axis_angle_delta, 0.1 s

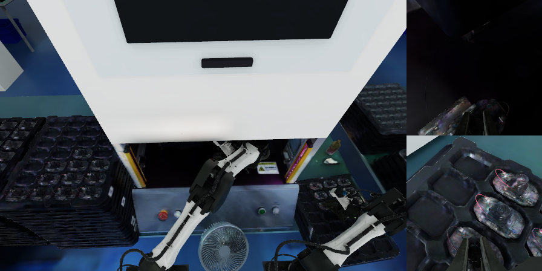R 296 -537 49, 58 53 -62, 66 -75 -1, 13. L 439 -2 282, 52 64 -56, 77 -63 -1, 14. Camera -65 72 1045, 63 -1 -77, -3 -100 -1

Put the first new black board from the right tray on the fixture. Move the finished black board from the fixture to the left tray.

right gripper: 0.5
left position: 0.0 0.0 0.1; rotation: -0.49 -0.11 0.86 0.4; gripper: 0.6
